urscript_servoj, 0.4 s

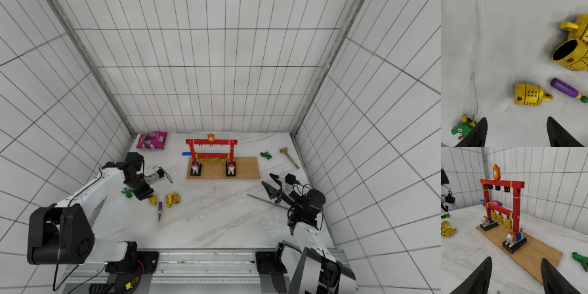R joints -27 61 11 47 -69 -3, 277 -265 185, 74 67 -3, 67 -74 0, 54. L joints 1 85 58 -57 2 51, 271 301 76, 10 -2 -99, -77 -63 -6, 68. Camera -47 -62 794, 64 1 -77, 0 -100 -1
servoj([-0.4698, 1.0662, 0.1907, 0.8203, -1.1983, -0.0516]) # right
rq_move(106) # right
servoj([0.0183, 1.4895, 1.0180, -0.9862, 0.0379, 0.8980]) # left
rq_move(68) # left

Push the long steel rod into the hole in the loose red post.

servoj([-0.4698, 1.0662, 0.1905, 0.8207, -1.1983, -0.0476]) # right
rq_move(105) # right
servoj([0.0045, 1.5194, 1.0543, -1.0973, -0.0004, 0.9391]) # left
